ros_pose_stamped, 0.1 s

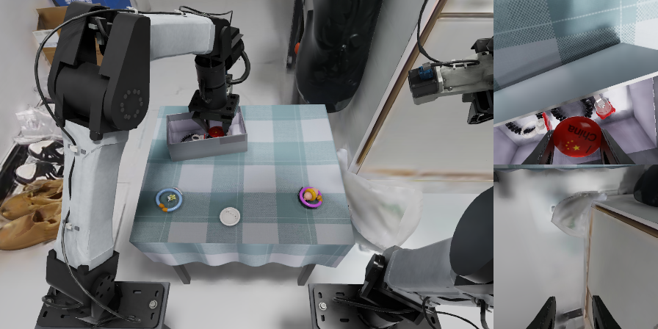R 228 -351 269, 29 -15 -94, 95 -3 30, 36. L 388 61 49, -2 1 -100, -18 -98 0, 44. Camera -107 -19 571, 60 1 -80, 1 -100 0
right_pose: {position: {x: 0.2279, y: -0.3508, z: 0.2686}, orientation: {x: 0.716, y: 0.678, z: 0.055, w: 0.157}}
right_gripper: {position: 0.0363}
left_pose: {position: {x: 0.3882, y: 0.0614, z: 0.0491}, orientation: {x: -0.996, y: 0.089, z: 0.009, w: 0.002}}
left_gripper: {position: 0.0436}

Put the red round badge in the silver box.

right_gripper: {position: 0.0360}
left_pose: {position: {x: 0.3929, y: 0.0654, z: 0.0428}, orientation: {x: -0.996, y: 0.094, z: 0.008, w: 0.002}}
left_gripper: {position: 0.0390}
